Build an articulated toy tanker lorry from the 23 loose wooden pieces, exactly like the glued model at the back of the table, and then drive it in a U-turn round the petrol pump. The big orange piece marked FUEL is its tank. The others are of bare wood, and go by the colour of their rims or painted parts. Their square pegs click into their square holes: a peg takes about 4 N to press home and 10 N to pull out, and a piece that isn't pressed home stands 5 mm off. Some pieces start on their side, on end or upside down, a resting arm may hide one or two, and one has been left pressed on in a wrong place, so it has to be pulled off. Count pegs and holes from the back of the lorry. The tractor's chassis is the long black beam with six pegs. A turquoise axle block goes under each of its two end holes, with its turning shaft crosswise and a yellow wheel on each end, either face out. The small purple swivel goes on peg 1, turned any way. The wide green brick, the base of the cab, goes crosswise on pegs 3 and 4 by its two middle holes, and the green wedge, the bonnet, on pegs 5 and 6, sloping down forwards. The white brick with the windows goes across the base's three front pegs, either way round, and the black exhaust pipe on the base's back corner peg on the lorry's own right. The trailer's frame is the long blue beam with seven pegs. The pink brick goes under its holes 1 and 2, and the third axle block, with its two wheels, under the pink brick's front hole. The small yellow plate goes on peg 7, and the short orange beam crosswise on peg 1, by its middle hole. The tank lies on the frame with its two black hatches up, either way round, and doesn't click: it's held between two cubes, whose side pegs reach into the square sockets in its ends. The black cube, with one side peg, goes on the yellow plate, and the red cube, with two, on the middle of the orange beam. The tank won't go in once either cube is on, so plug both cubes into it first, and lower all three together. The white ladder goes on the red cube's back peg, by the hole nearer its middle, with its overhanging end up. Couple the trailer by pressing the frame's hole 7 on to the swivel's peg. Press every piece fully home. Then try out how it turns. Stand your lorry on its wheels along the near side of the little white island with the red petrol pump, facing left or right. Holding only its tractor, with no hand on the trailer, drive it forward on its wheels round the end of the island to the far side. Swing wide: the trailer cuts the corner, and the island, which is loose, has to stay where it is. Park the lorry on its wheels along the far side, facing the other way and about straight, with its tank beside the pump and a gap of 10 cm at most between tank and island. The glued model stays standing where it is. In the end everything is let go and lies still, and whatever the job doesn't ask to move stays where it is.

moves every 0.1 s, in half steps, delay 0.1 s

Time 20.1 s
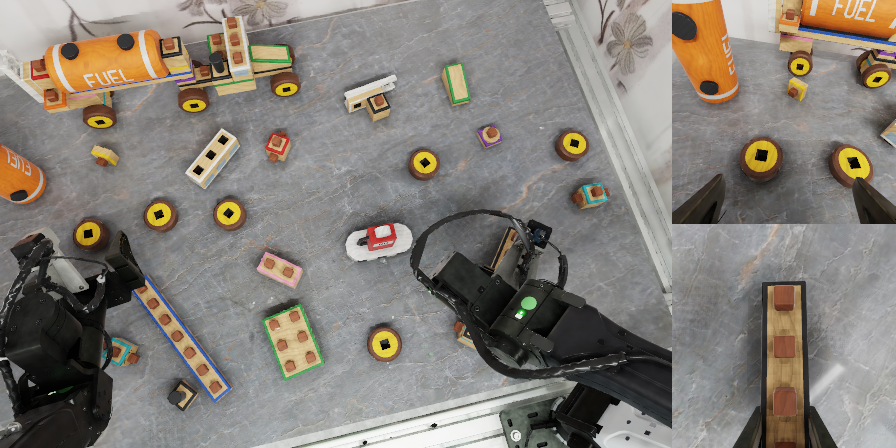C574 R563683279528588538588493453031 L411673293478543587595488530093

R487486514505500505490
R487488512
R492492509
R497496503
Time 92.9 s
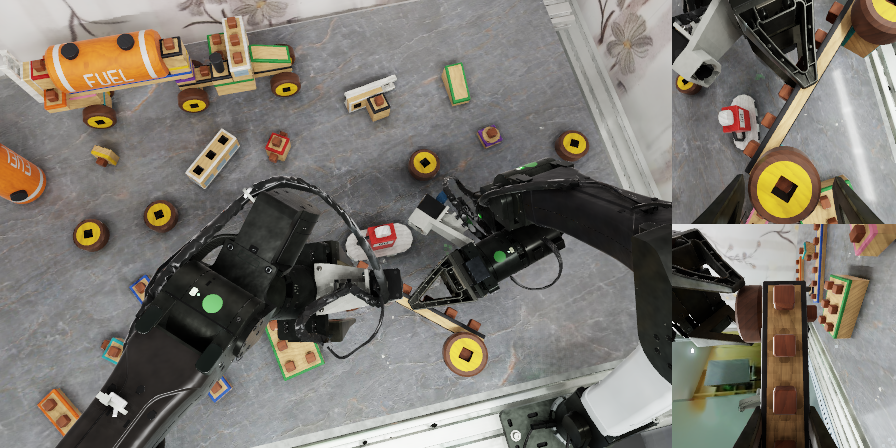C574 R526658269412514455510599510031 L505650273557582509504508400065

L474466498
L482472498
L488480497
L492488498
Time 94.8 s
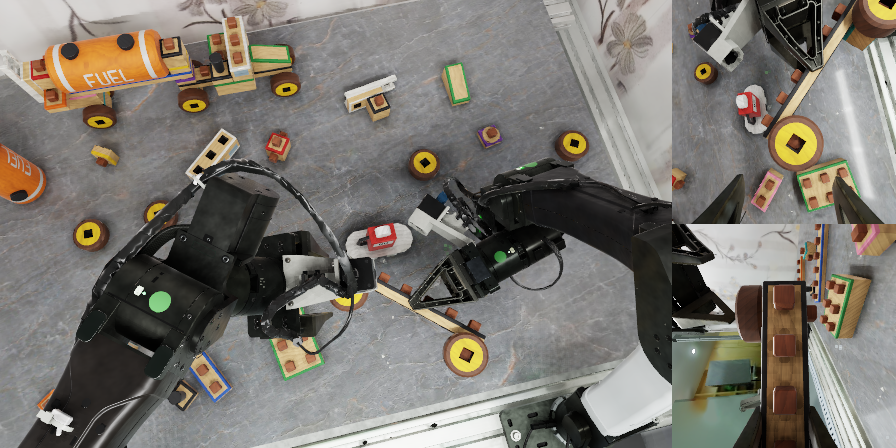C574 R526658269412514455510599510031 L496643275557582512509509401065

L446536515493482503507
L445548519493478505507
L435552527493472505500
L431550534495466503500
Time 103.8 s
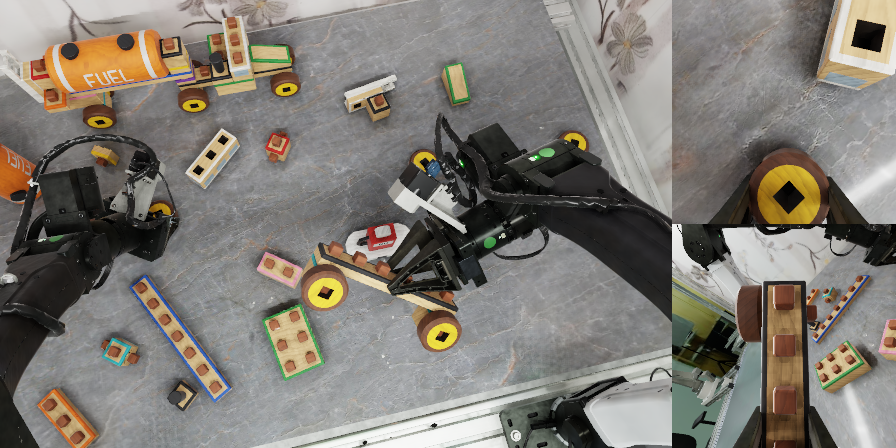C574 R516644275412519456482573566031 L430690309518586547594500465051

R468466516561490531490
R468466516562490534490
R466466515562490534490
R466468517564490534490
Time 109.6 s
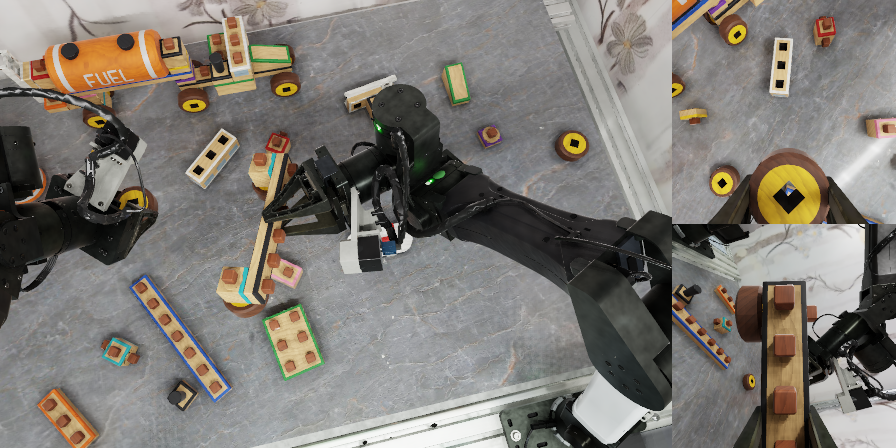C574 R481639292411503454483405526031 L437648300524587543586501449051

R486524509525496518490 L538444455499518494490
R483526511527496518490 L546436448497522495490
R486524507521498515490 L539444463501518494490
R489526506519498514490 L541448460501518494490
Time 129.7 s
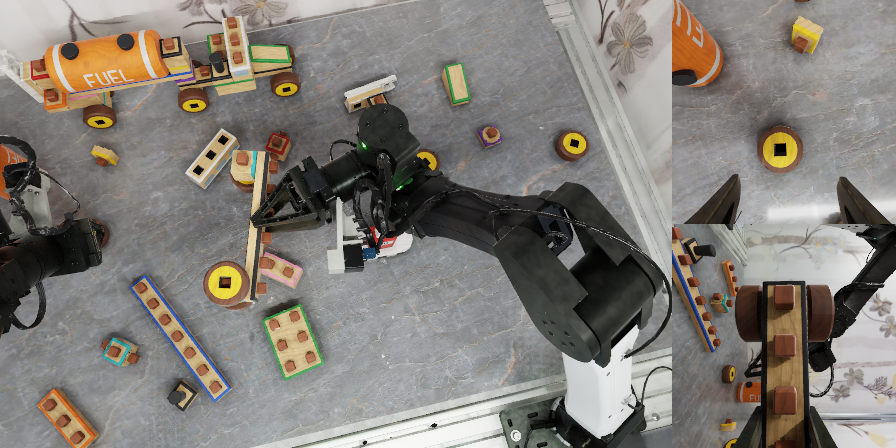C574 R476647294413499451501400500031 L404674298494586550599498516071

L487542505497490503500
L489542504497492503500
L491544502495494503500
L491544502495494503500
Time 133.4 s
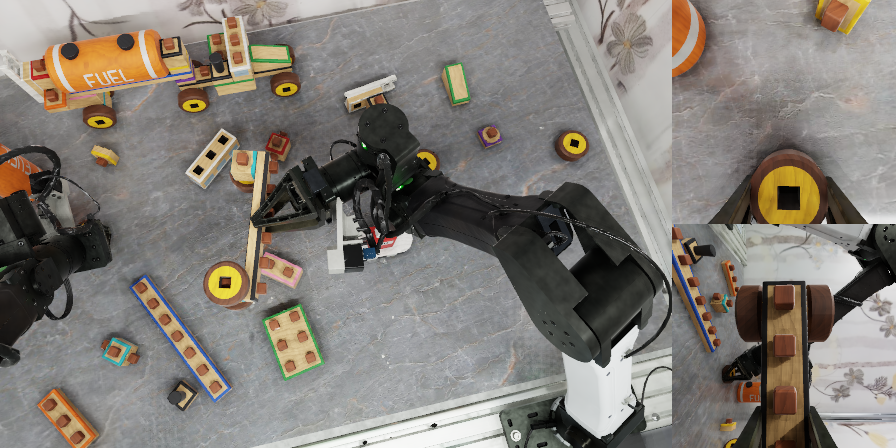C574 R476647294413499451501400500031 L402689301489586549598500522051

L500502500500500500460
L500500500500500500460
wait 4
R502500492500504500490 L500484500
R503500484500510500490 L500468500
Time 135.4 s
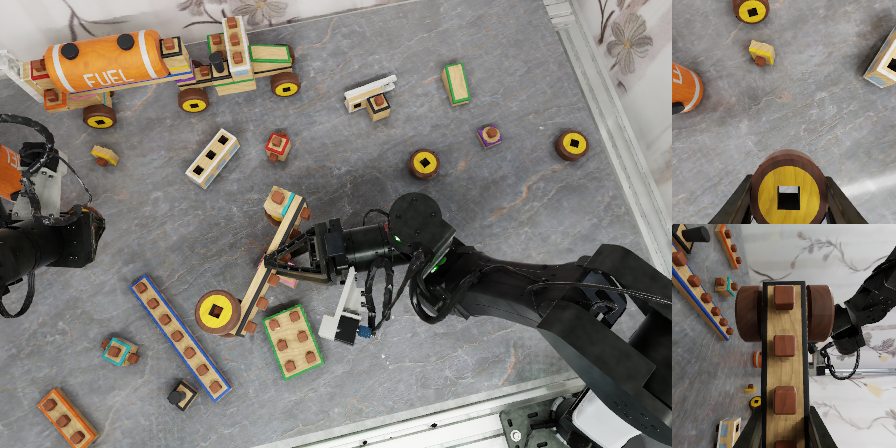C574 R480651281401504487495400504031 L413662299503588547600501493051

R499466496510542512490 L570410468500542498490
R500464498510546512490 L573410467500544498490
R503462497510542512490 L566418467502540498490
R503458495509544514490 L569416466503542497490
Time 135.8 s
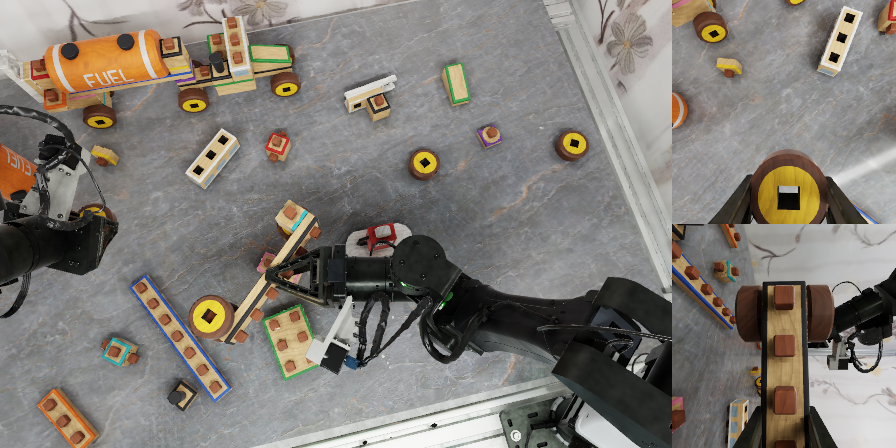C574 R480652277400506505494400504031 L423653296511589544597501474051

R504458499509548516490 L573418463503544497490
R506460501509542516490 L567424465503538497490
R508458500509544516490 L573424463505542495490
R510454500508548518490 L577424457505544495490
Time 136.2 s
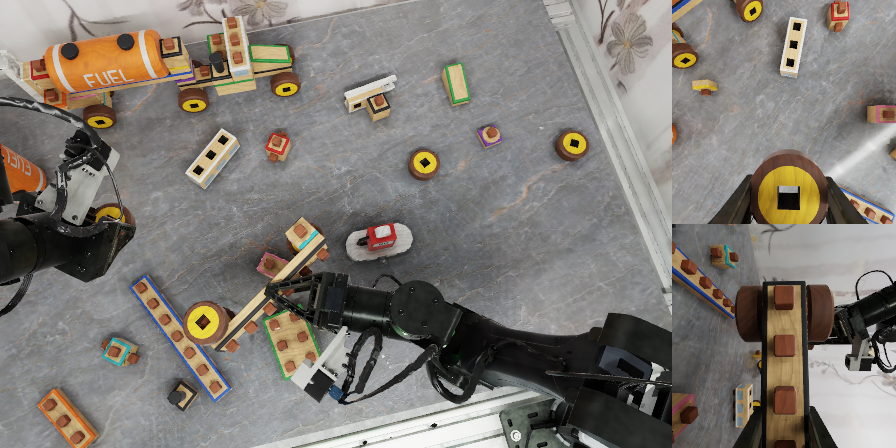C574 R480653274403508522493400503031 L432646294519590540590500457051

R510452500508544518490 L566430461505538495490
R511450496508544518490 L572428460505540495490
R516452499506550520490 L577428457505542495490
R516452499506544520490 L570434460505538495490
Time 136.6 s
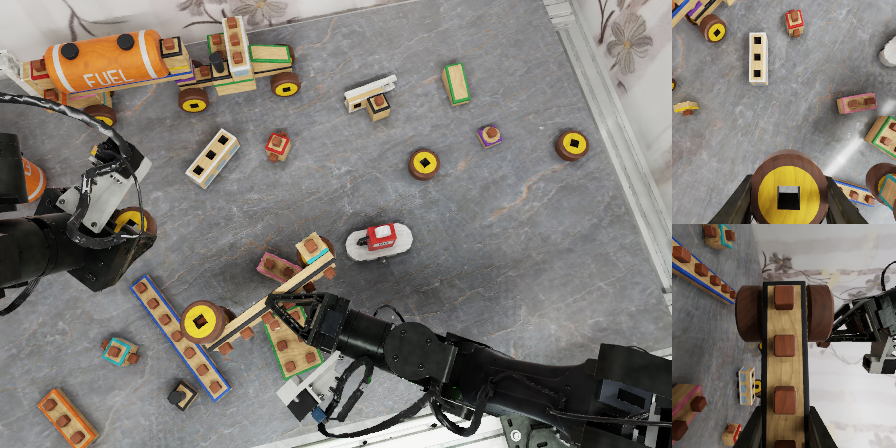C574 R481653270408508539492400502031 L442640291526590536581500441051

R517454496504544519490 L575436457504540493490
R521454498504544519490 L576440453504540493490
R519454498504540519490 L571444456504536493490
R517456496502536519490 L577446455504538493490
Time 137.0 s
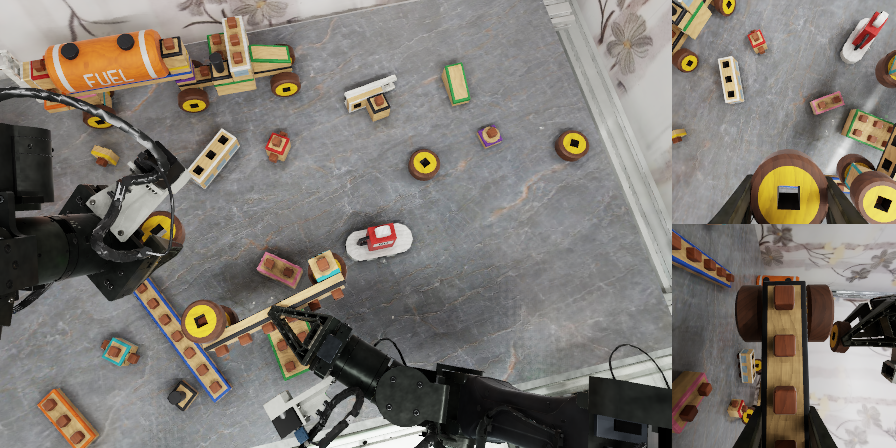C574 R482653267416507554491400500031 L453634288533589531568500427051

R515456497502536521490 L580450454502538492490
R511456496502532521490 L575450457502536492490
R508458493502526521490 L579456456500538492490
R505462495500524518490 L580466454498536491490
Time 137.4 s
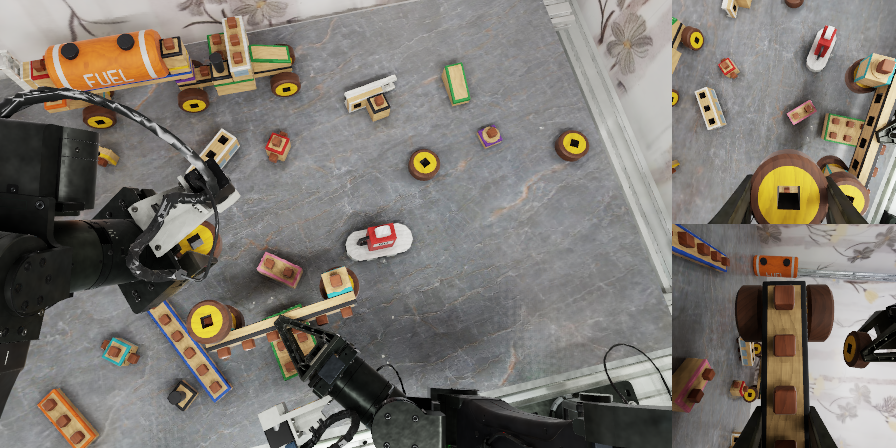C574 R484652264424506565492400499031 L464629284538588526554502416051

R503466495500522518490 L583472455498536491490
R499470496501516516490 L586474453498536491490
R498474500501512516490 L585474455500534492490
R498478502499508514490 L581476458500530492490
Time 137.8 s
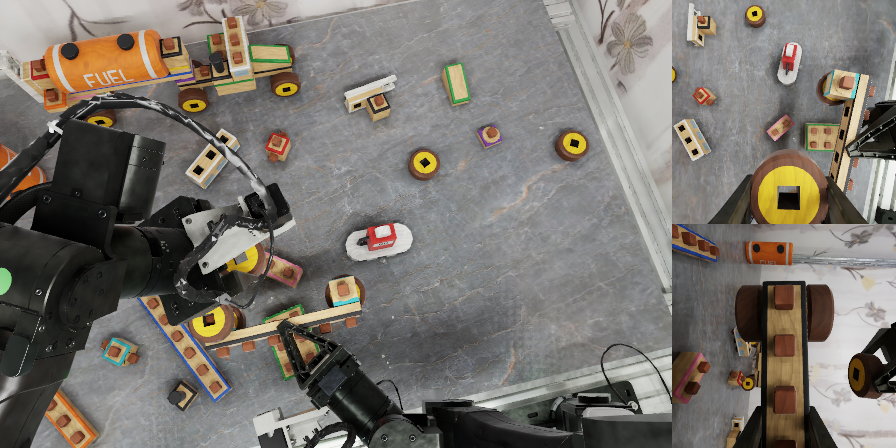C574 R485650263429504570494400499031 L478627279543588519538501408051

R494478501499506514490 L576484459498528491490
R492476498499502514490 L567488465498522491490
R491476496499502514490 L558490469500518492490
R493480496499500514490 L539486480500512492490
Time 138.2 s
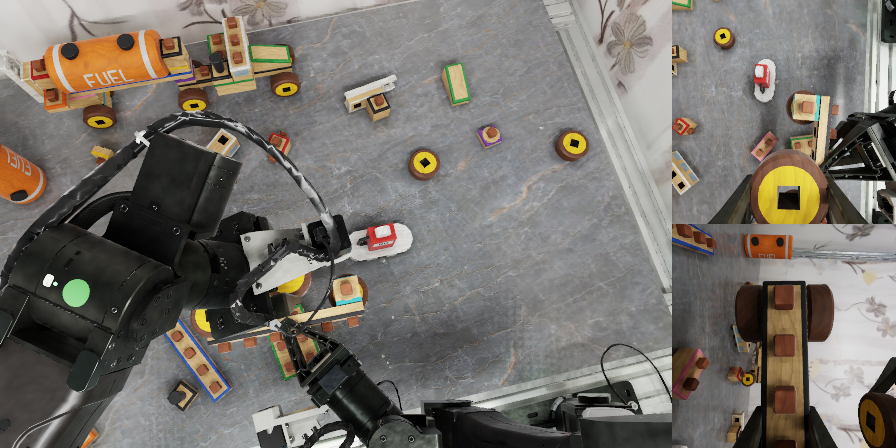C574 R486649264431503572495400499031 L489628274546588512525500403051

R495484497500500510490 L528494485500510490490
R498490500500500508490 L521502488500508492490
R498494500 L523508489500508492490
L521506486500508492490
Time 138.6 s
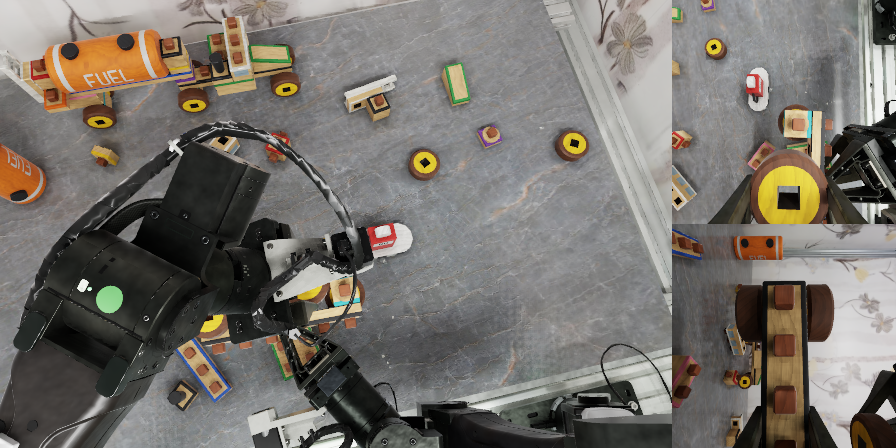C574 R485647264431499572500400499031 L493630273547588510521500402051

L519498488500508492490
L513496488500506492490
L510498490500506492490
L509504488500504492490
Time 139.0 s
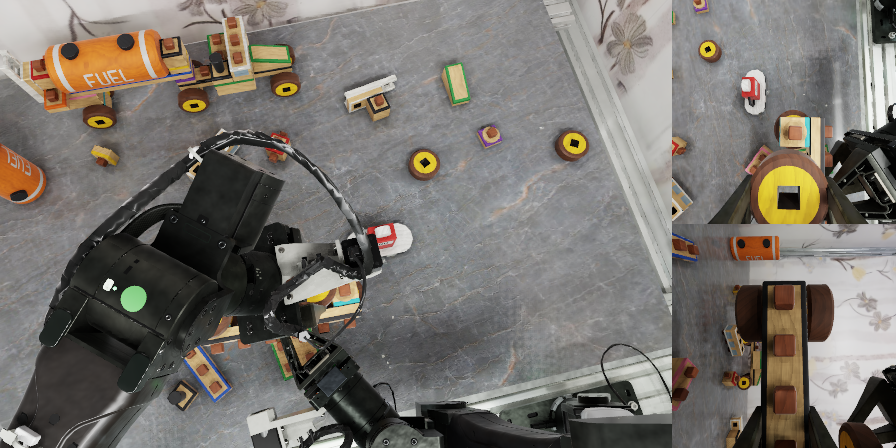C574 R485647264431499572501400499031 L495633272547588509519500402051

L507502487500504492490
L507492487500504492490
L506478489502504490490
L506474489502504490490
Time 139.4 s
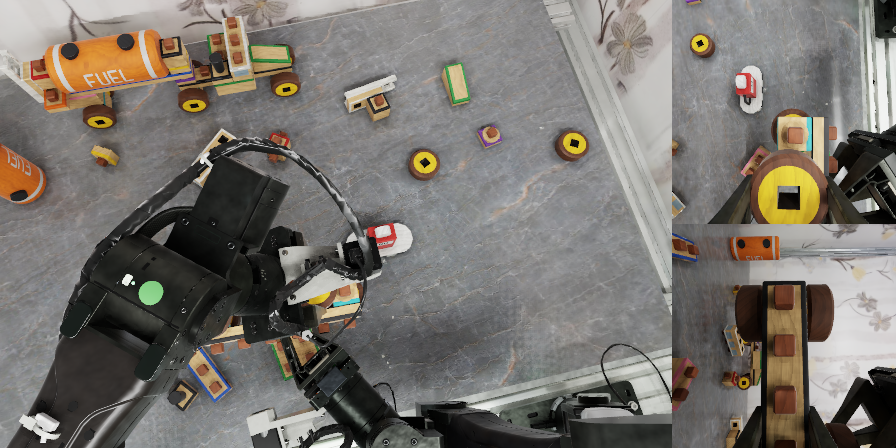C574 R485647264431499572501400499031 L495637272546588508519499402051

L507474487502504490490
L505474487502504490490
L505474487502504492490
L503476486502504492490
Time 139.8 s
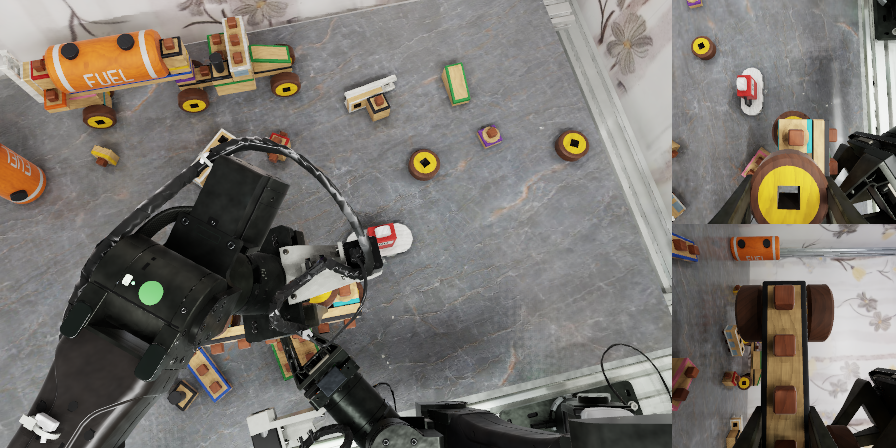C574 R485647263431499572501400499031 L496636272547588508519499402051

L503478488501502494490
L500484492
L499492496
hold
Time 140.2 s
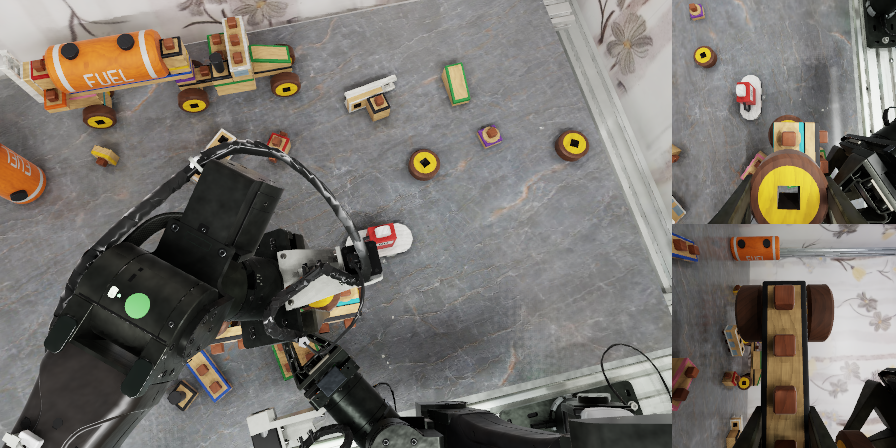C574 R485647263431499572501400499031 L496633271550586508518499402051

hold
hold
hold
hold
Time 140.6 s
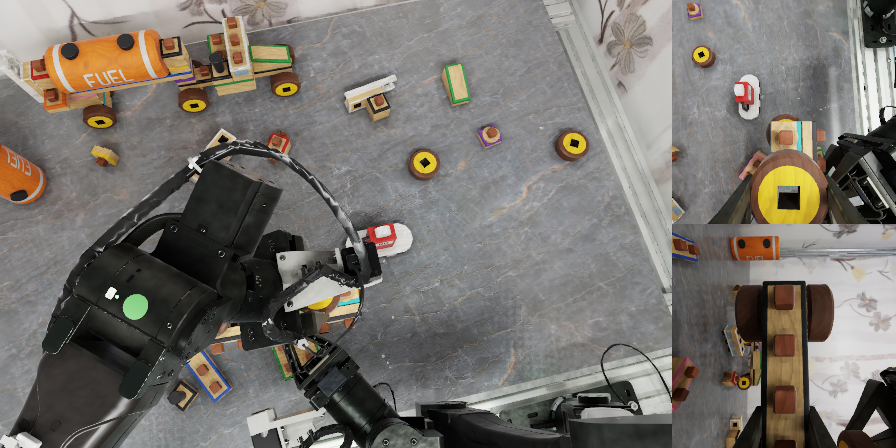C574 R485647263431499572501400499031 L496633271550586508517499402051

hold
L500504502
L500504502
L509508504502500500490
L519514506
L527518508504502501490
L528522510
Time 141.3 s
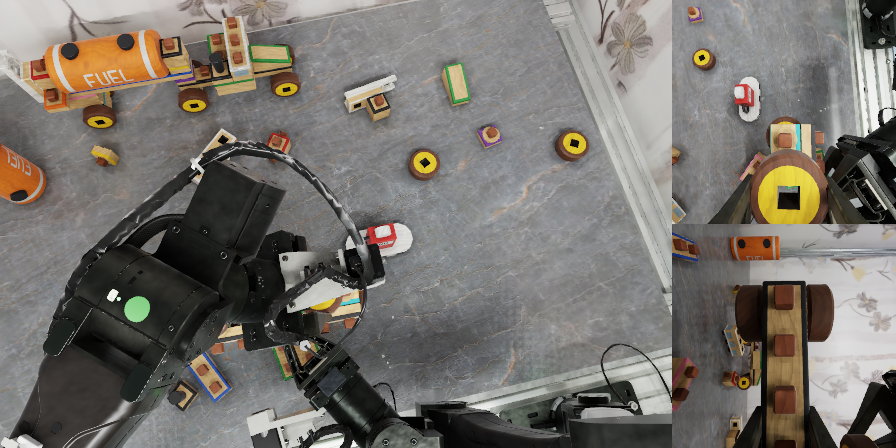C574 R485647263431499572501400499031 L497633270551586508516500401051

L524528513
L519532514501496504490
L517534514501496506490
L515534514501496506490
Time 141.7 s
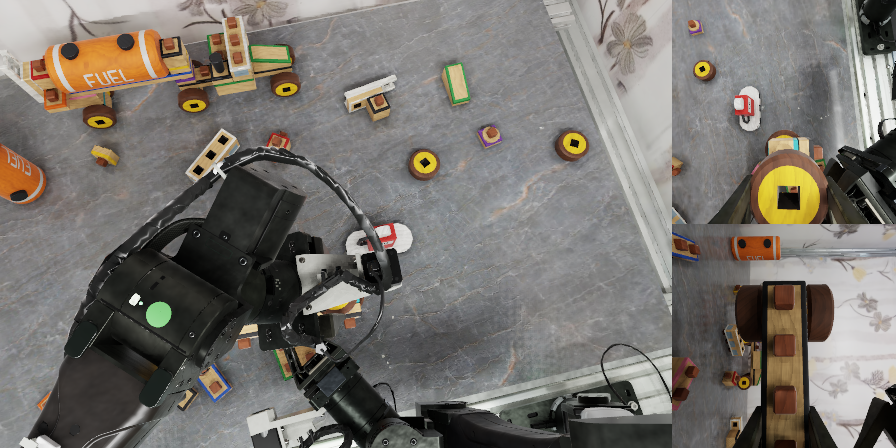C574 R485647263431499572500400499031 L501633271552585509514502401051

L514534513499496506490
L512534513499494506490
L508532512499494506490
L504530509499496506490
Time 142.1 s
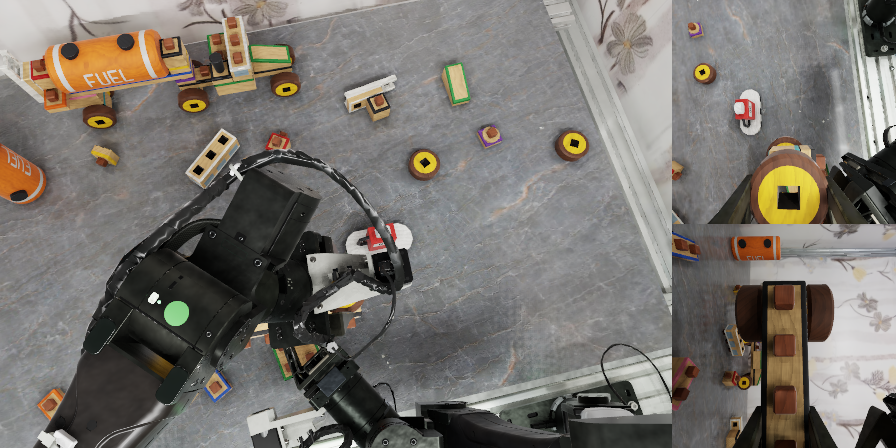C574 R485647263431499572500400499031 L503634271552585510514503401051

L502528509499496506490
L500528508497496505490
L500528508497496505490
L500528508497496505490
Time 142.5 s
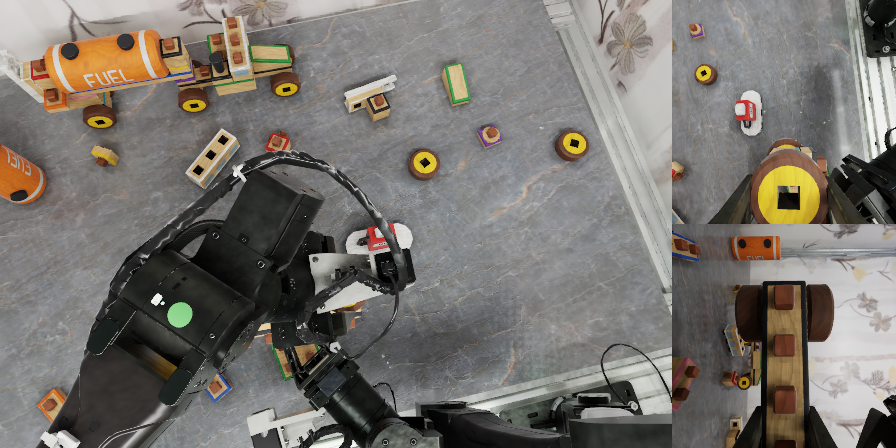C574 R485647263431499572500400499031 L504634271552585510514503401051

L501526506497496503490
L499516504
L500504502
hold
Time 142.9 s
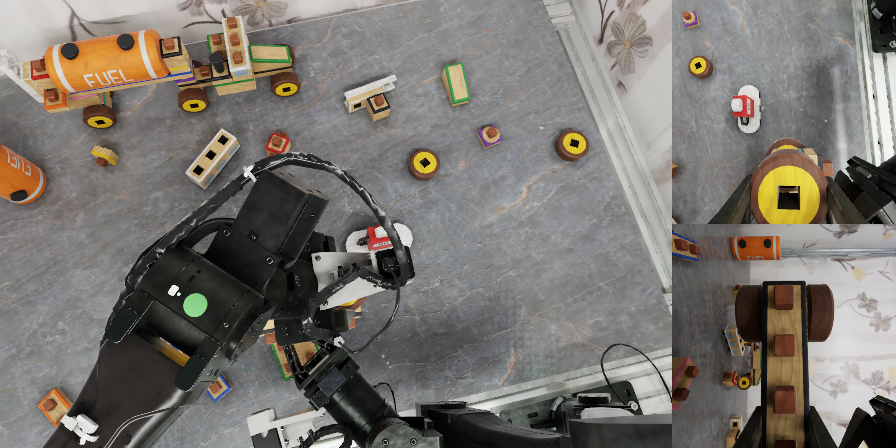C574 R485647263431499572500400499031 L504638272550586509516502401051

L500496500
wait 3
L498500500
L496502501500500502490
L496504501
L496506501
L496508501
L496510501497500503490
L498512502
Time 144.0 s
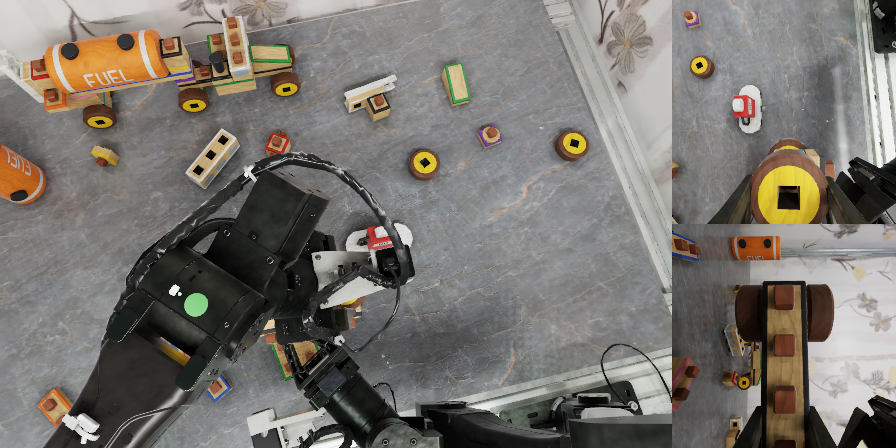C574 R485647263431499572500400499031 L504638272550586510516502401051

L498512502
L498512502
L498512502
L498512502
L498512502
L498512500
L498510500
R502496500 L498508500
R502496500
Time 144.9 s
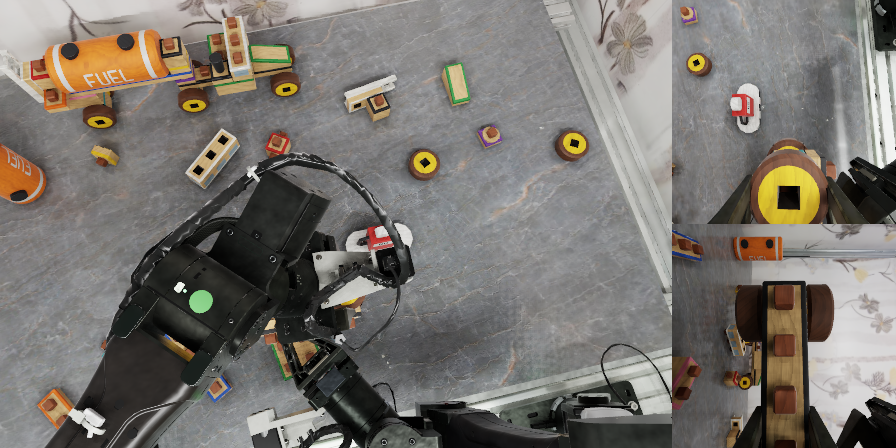C574 R485647263431500572499400499031 L504640272549587509516501401051

R502496500
R502496500 L498496502
R502496500
R502496500
R502496500
R502496500
R502496500
R502496500
R500486500501500504490 L495512497497500503490
R500474500503500507490 L490528492494500509490
R500466500504500509490 L486540489492498510490
R498456500505500513490 L481554486489498514490
R498450500505500515490 L479560485486498515490
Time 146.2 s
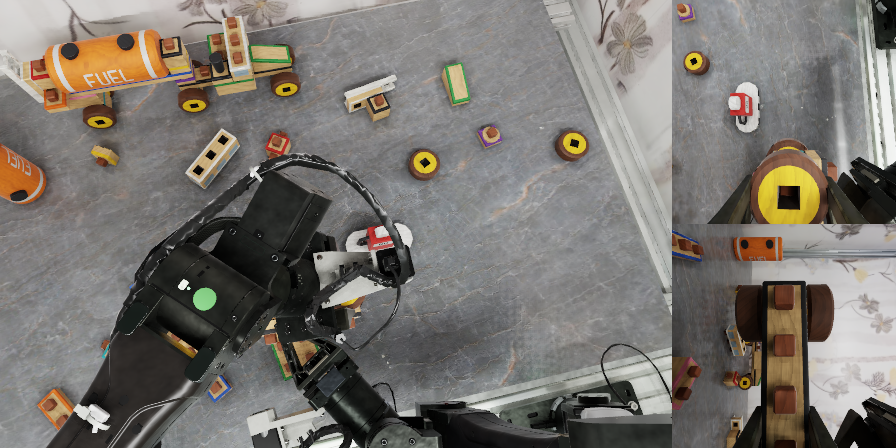C574 R485647263431499572500400499031 L504641272549587508516501401051

R500444500507500516490 L475560482484498517490
R498444500507500514490 L475558482484498517490
R498442500509500516490 L476558480486498517490
R498452500508500512490 L481542484489498514490
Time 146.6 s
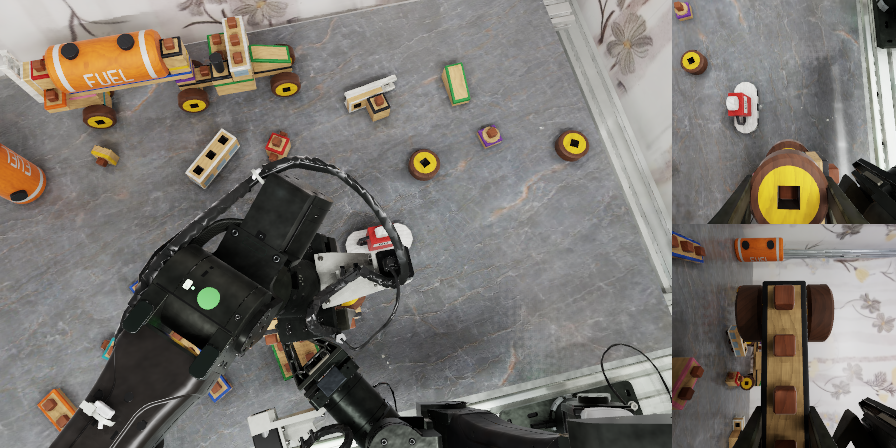C574 R485648263431500572500400500031 L504642272549587508516500401051

R500460500506502510490 L485528486491498512490
R500466502504502509490 L486520491492498509490
R500470500505500507490 L488512491494498507490
R500470500505500507490 L490512492494498507490
R500474500503500507490 L491506492494500507490
R500478500503500505490 L493502494497500505490
R500484502 L495496497497500503490
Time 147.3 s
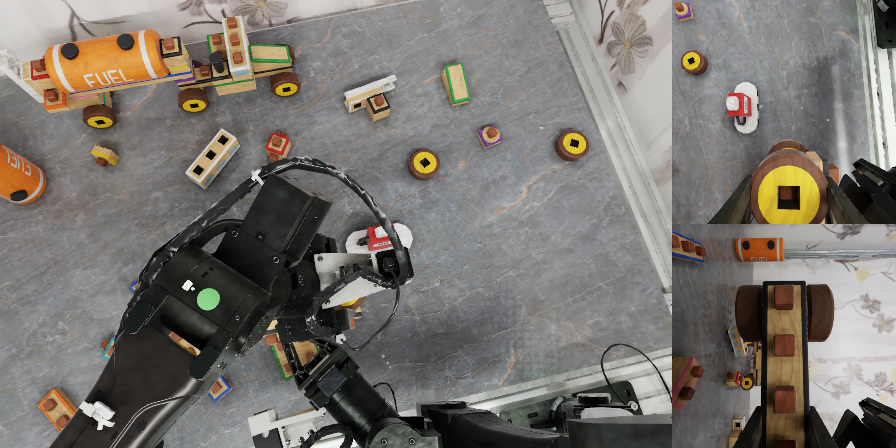C574 R485648263430500572500400500031 L504642272549587508516501401051

R502490502502502500490 L497492497498500502490
R502496502 L500488500500500500490
L500492500
L500494500
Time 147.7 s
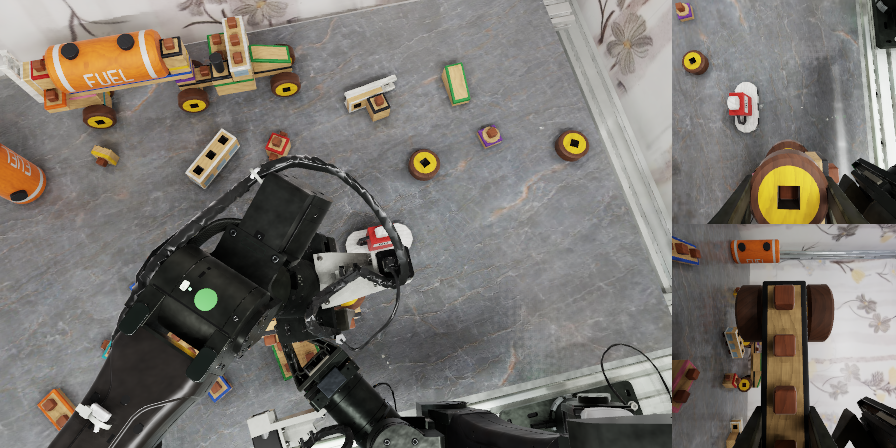C574 R485647263430498572501400499031 L504641272549587508516501401051

L500494500
R502502502 L500494500
R502502502 L500494502
R502504502 L498496502
R502504502
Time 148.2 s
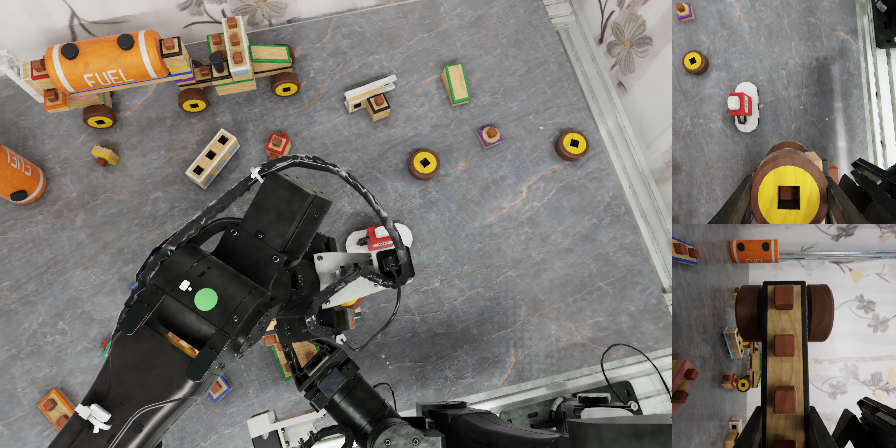C574 R485646263430498572501400498031 L504641272548587508516501401051

R502504502
R502504502
R502504502
R502504502
R502504502
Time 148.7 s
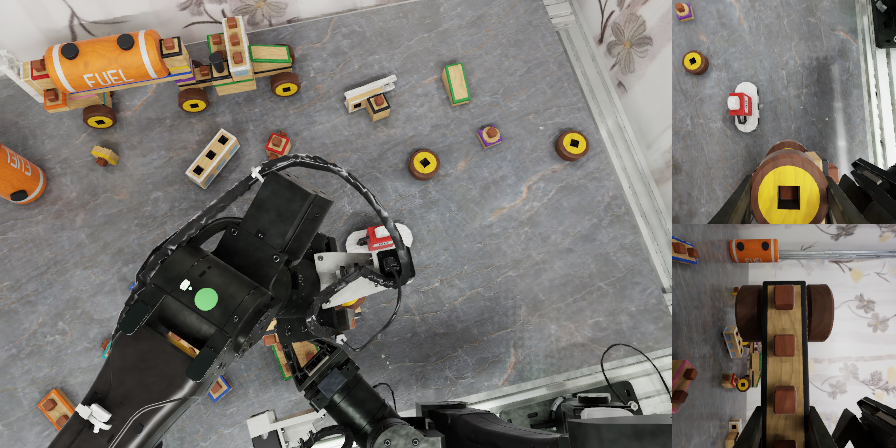C574 R485646263430498572501400498031 L504641272548587508516501401051

R502504502
R502504502
hold
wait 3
L500498500500500498515
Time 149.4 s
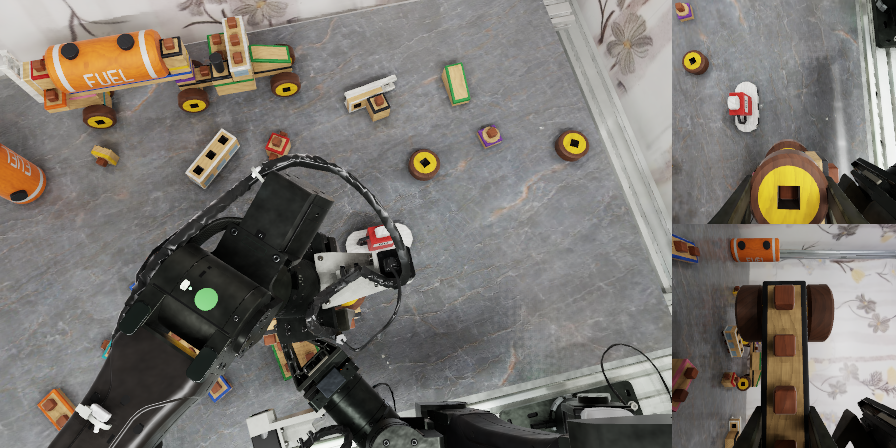C574 R485647263431498572501400498031 L504641272548587508516501401051

L500498500500500498515
L500498500500500498514
R498496498
R497492495499496504490
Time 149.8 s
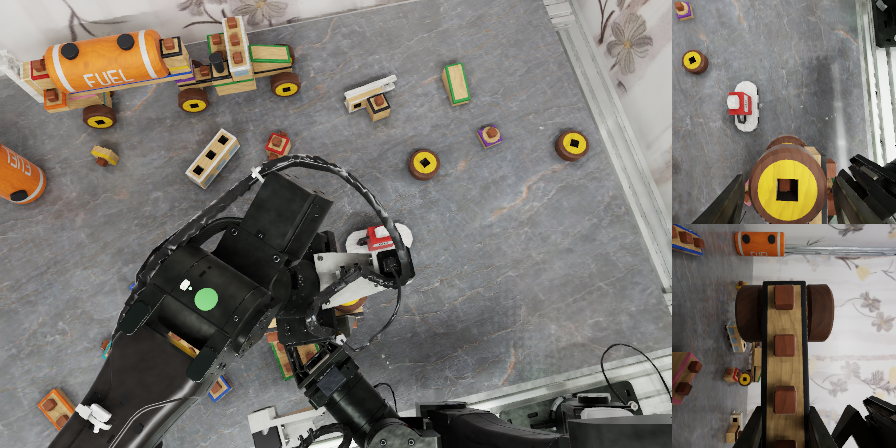C574 R485648264432500574498400498031 L503641272548587508516501401065

R497492495499496506490
R497492495499496504490 L498490500
R497492495 L494484499
R497492497 L488472497
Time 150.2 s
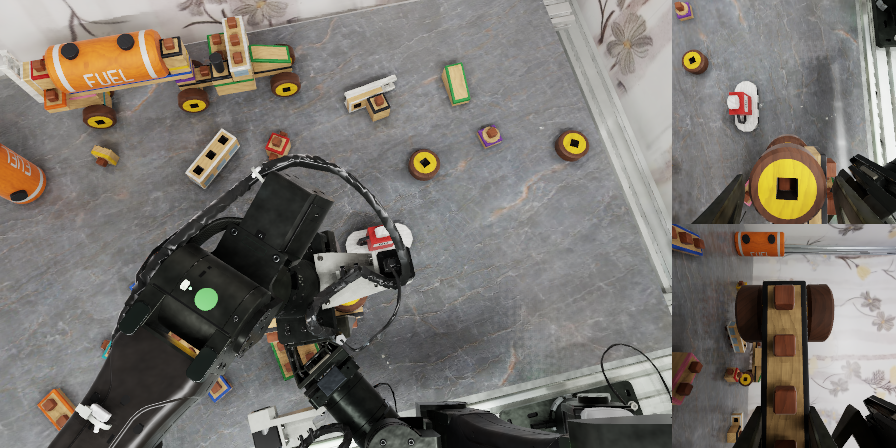C574 R485648264432500574498400499031 L503641272548587508516501401065

R497494497 L482460496
R498494498 L483454494
R498496500 L482456490
R498496500 L488472489
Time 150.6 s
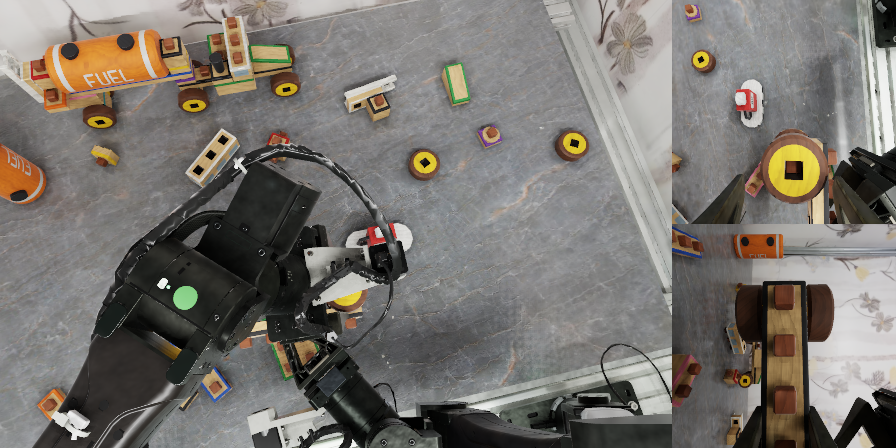C574 R485647264431500573499400499031 L501636273548587510516502401065

L494484489
L498492489
L502492492
L501492494
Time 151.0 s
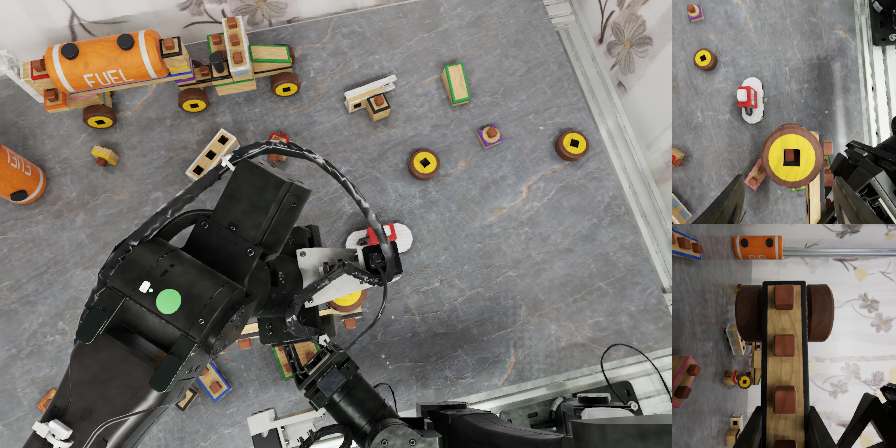C574 R485647263431500573499400499031 L500635272547588509516502401065

L503492495
L503492497
L502492498
L500494498
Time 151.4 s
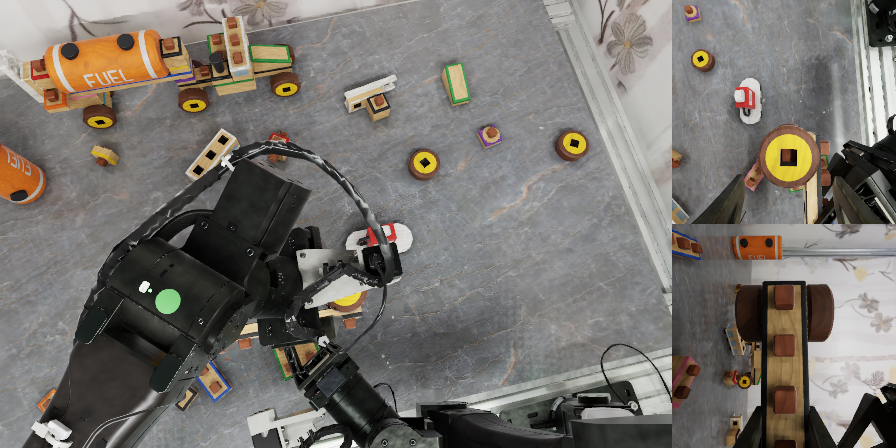C574 R485647263431499573499400499031 L500634272548587508516501401065

L500496500
hold
hold
hold
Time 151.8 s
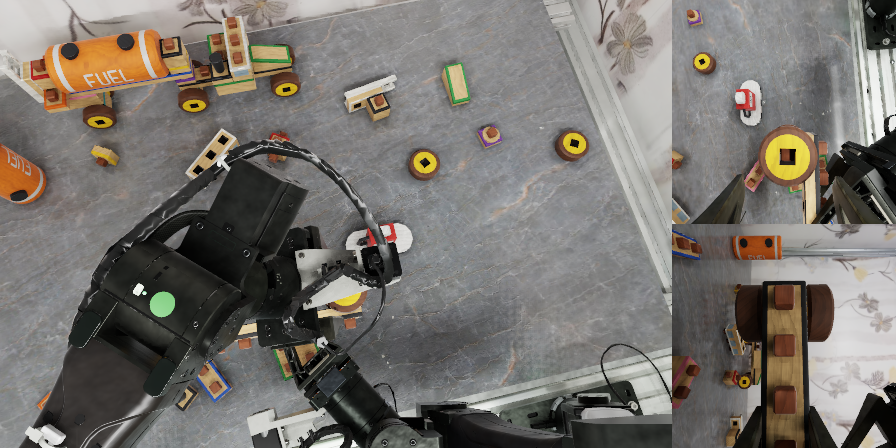C574 R485647263431499573500400499031 L500633271549587508516501401065

hold
R514492503499500496490 L492488500500496502500
R525482505500500490490 L482474498500492502500
R547478510498500479490 L460458497500484502500
R563488513498500469490 L440452495497476503500
R550514513497500467490 L446464495497478503500
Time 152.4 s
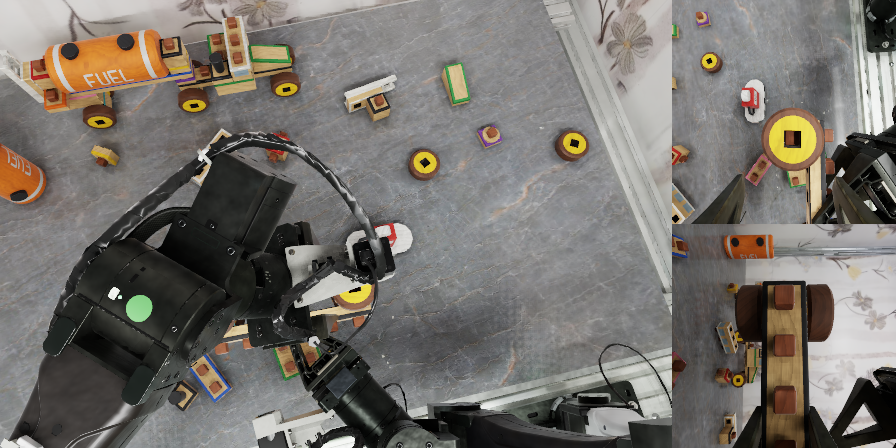C574 R489640264431499572501400499031 L497629272549586511519501402065

R550540513495500456490 L438472493497472505500
R553556511493500447490 L428482493494468507500
R557556510491498447490 L425488496494466509500
R567548512487500448490 L415494496494460509500
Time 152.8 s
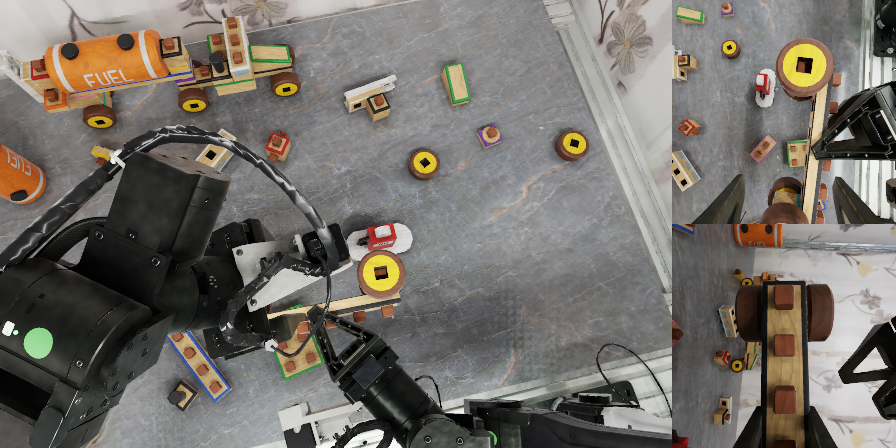C574 R496636266432507573490400501031 L487622271548586518532502405065

R571554513482500443490 L413500496492458509500
R558556508483500447490 L427508497492464509500
R558550508478500448490 L423514498490460508500
R564550508473500447490 L419520497490456506500
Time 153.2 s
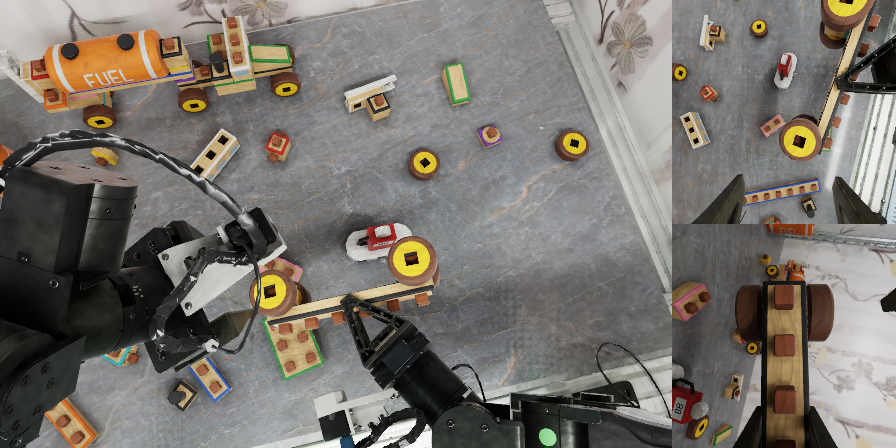C574 R506638269435524572473404508031 L475618271544586526549502413065

R554546505477500456490 L433524498490464506500
R560542507472502457490 L429522497492460507500
R565548504467502456490 L428522501494458507500
R572546505458502456490 L409528503492448507500
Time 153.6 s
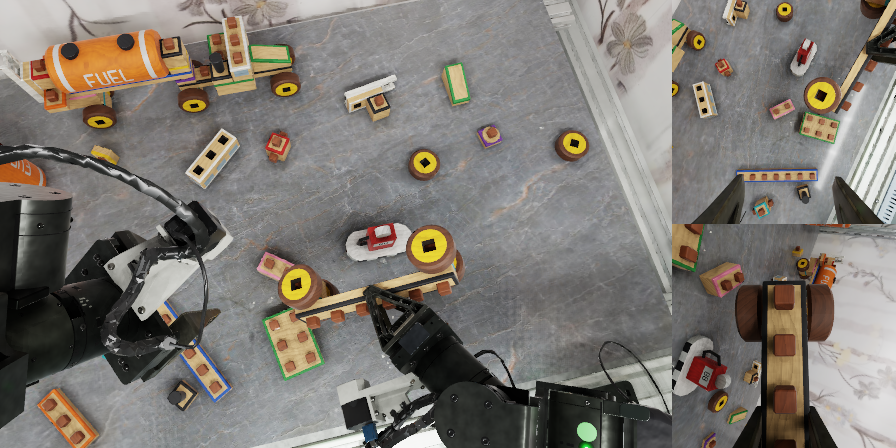C574 R513640271441542569459411519031 L465618270538587532564500423065

R579542505455504460490 L405528504495444505500
R580546499451504463490 L407530507497444505500
R577552492448504464490 L410532509497444505500
R576554490443504469490 L409534513499444504500
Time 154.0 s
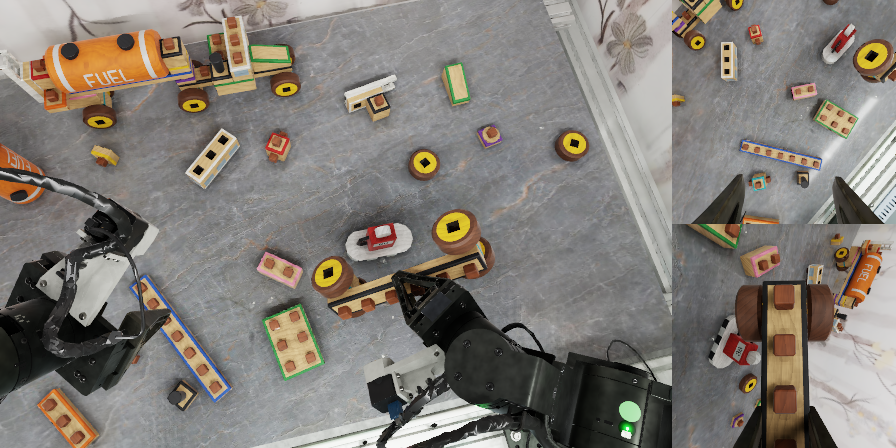C574 R522642275451562561450422538031 L450620268528588539582499443065

R573554485442504473490 L409538515499444504500
R567556484440504477490 L407542513501444504500
R564556479439502481490 L409544513501444504500
R560556476439502487490 L409548513503444505500
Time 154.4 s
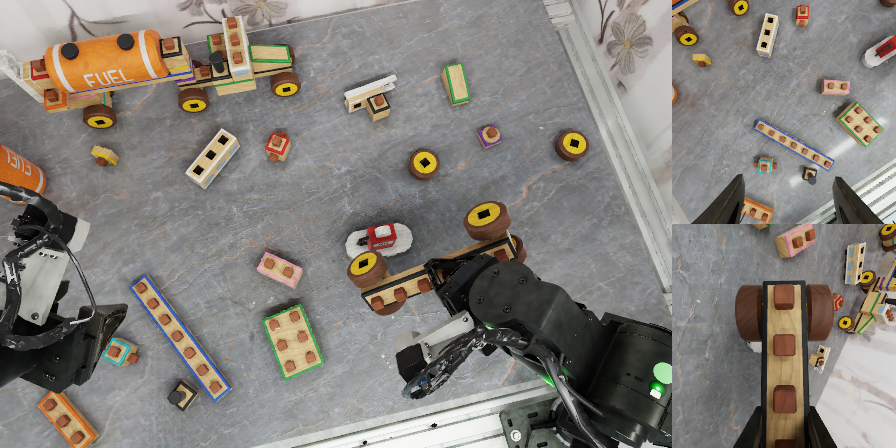C574 R532646279460578548450437559031 L437625268517588544595498467065

R557552473440502491490 L407552515503444505500
R540540468453496492490 L431540516503460505500
R534538466454496496490 L433542516505460505500
R533538468453498498490 L431548516505460505500
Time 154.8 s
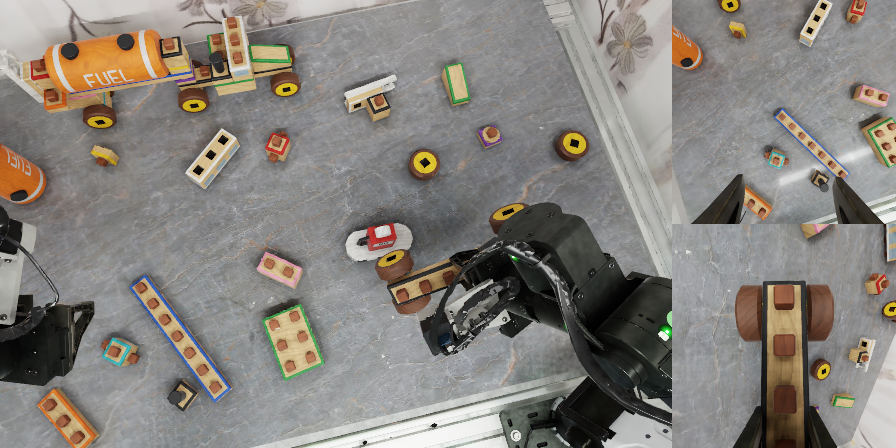C574 R541652281463587533455452575031 L426631268506588546600498491065

R531534468457498499490 L436548513503462505500
R535538471455500501490 L434556512503462505500
R536538467454500506490 L435562515505462507500
R528536465456500507490 L442558512505466507500
